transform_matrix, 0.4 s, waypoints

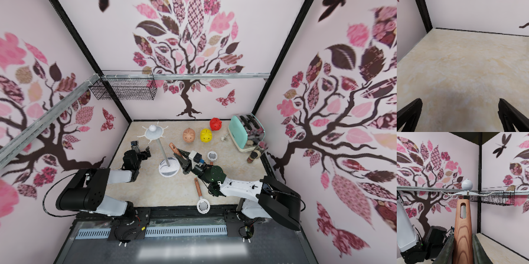R 210 27 328, 47 78 41, 85 -53 3, 22. L 387 335 84, 91 17 -37, 18 -98 -2, 95. Camera -58 -59 799, 64 -2 -77, -2 -100 0
right matrix: -0.238 0.848 0.473 0.210 -0.334 -0.529 0.780 0.027 0.912 0.028 0.410 0.328; gripper: 0.022
left matrix: 0.364 0.177 0.914 0.387 0.048 -0.984 0.171 0.335 0.930 -0.018 -0.367 0.084; gripper: 0.095

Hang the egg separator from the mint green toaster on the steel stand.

right matrix: -0.242 0.846 0.475 0.210 -0.340 -0.533 0.775 0.026 0.909 0.026 0.417 0.330; gripper: 0.000
